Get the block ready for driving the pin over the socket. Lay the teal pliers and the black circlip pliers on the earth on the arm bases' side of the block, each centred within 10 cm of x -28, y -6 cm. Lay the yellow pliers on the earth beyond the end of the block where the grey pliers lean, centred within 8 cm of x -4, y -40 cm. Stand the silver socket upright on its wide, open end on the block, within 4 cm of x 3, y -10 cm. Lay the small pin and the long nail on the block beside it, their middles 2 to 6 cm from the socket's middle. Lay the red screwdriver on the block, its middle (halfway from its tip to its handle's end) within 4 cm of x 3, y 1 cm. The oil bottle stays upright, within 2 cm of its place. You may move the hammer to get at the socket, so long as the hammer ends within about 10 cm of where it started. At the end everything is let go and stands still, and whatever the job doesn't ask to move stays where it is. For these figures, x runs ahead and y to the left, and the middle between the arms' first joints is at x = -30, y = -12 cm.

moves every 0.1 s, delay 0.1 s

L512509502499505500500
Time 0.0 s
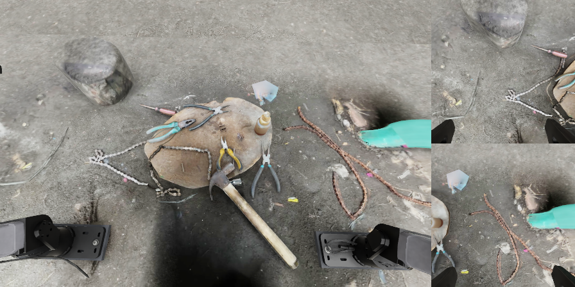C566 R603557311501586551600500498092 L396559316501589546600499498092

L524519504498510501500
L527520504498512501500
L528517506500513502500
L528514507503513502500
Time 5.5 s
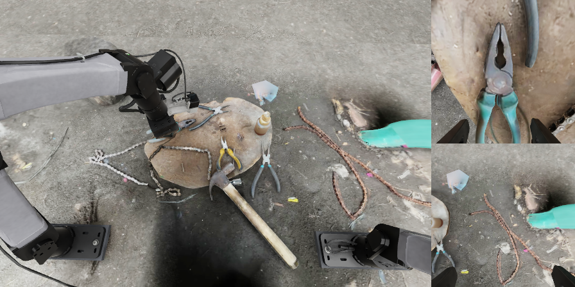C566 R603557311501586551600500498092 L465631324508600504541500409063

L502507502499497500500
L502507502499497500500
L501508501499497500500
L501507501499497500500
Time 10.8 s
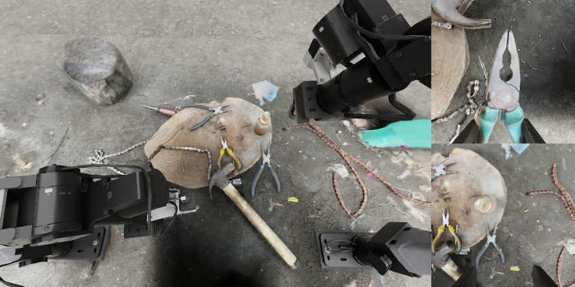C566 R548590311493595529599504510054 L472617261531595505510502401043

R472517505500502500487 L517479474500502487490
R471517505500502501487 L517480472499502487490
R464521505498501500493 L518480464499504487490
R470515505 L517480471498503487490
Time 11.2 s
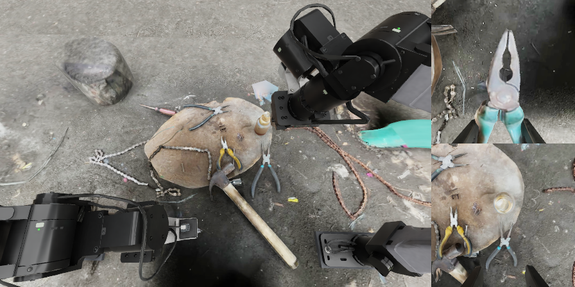C566 R538597311493596525599504511041 L473617250533594501504500400043

R468512506500501502489 L517487476499502490490
R466511506501501503489 L516495477499501494490
R459515506500500504494 L516503472499503497490
R465513504 L515502477499503498490
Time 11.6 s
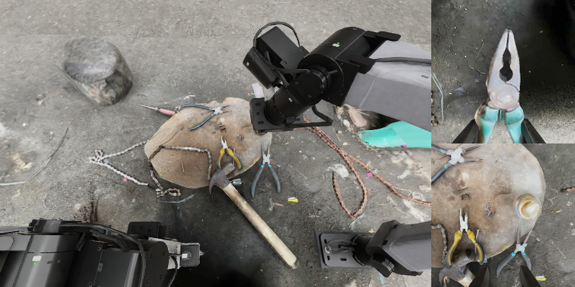C566 R529603312493597523599505512031 L474619240532595497498497400043

R466515503499500503500 L516503487500501499490
R465513503498500503500 L517503494501501499490
R463514503498499503500 L518505495501501499490
R466515501497499503500 L520500494501502498490
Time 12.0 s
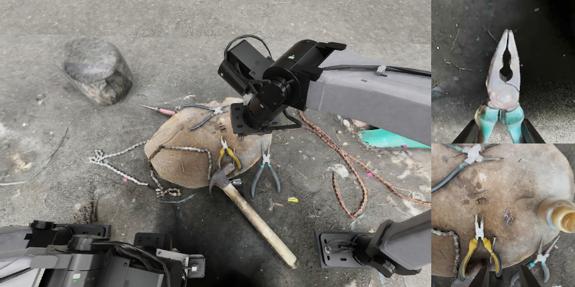C566 R519609313492597521599505513031 L473627236521598497496498400043

R478510499498500502500 L523491495500502494490
R484509500498500502500 L524488495500502493490
R486509500497500501500 L523487496500502493490
R486511500497500500500 L521489496500501494490
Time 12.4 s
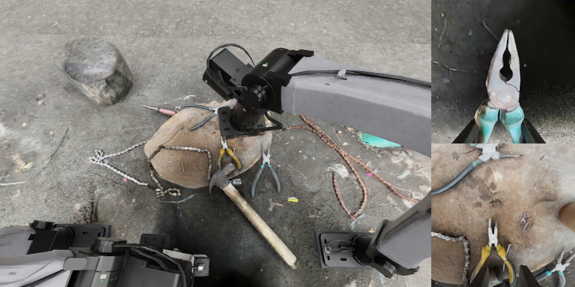C566 R514614313491598519599506514031 L473632236515599498496498400043

R487511499497500500500 L520489496500501494490
R489510497497499500500 L519488496500501494490
R490508497 L520487496500502493490
R489507498497499500500 L520487496500502493490
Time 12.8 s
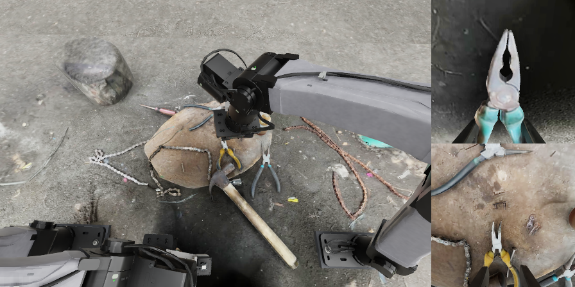C566 R512617313492598517599506514031 L473634236512599498496499400043

R489508498 L520488496500501494490
R490507498 L519487496500501494490
R494505496 L519486496500501493490
R495502497 L518484497500502492490
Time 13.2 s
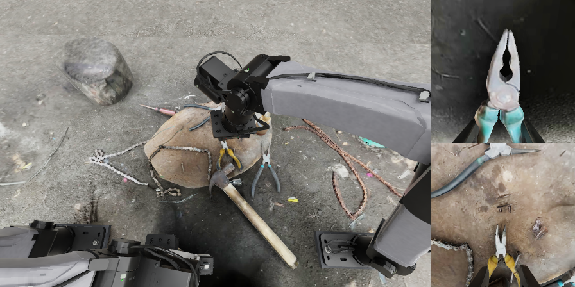C566 R510619313492598516599506515031 L473636236510600498496499400043

R495501497 L518483497500502492490
R495501497 L518483497500501492490
R495501497 L518483497500501492490
R496502497 L516484497500501493490
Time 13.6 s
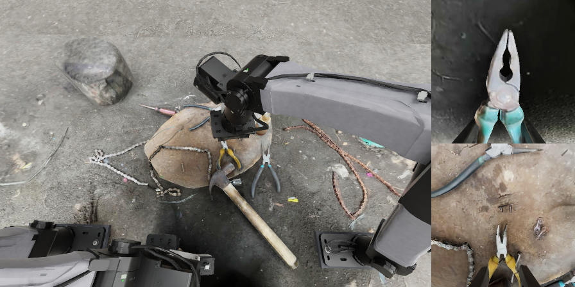C566 R509619313491598516599506515031 L474635236511599498495499400043

R498502497 L511488498500501494490
R500501498 L506491500500501496490
L504493500500501497490
L502496501
